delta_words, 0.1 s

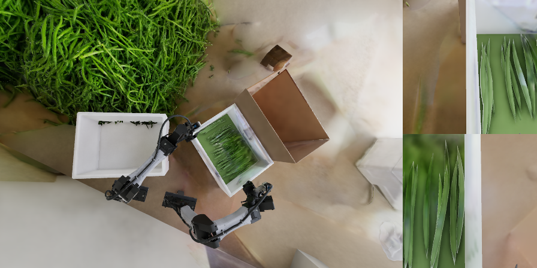R 436 887 -234, 41 87 27, 55 0 -83, 60. L 76 874 129, 69 58 43, 53 0 -85, 60. Camera 1232, 13 99 11, 99 -13 0

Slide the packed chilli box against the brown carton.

done
